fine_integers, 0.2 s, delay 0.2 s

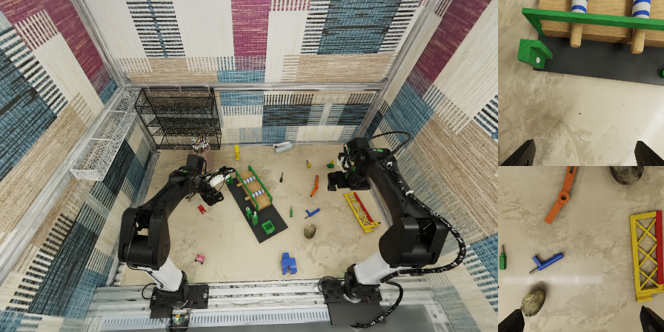R 327 -315 189, 20 0 -98, -1 -100 0, 94. L 371 190 116, 31 -40 -86, -84 -55 -5, 82. Camera -111 61 889, 62 -2 -78, -3 -100 0
32667,-31489,18857,31226,-92,3168,9420,37126,18952,11563,24954,-13727,7110,8178

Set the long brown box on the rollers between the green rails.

32641,-31476,18854,31230,-86,3151,9420,30859,22530,12686,25189,-12767,6584,8206
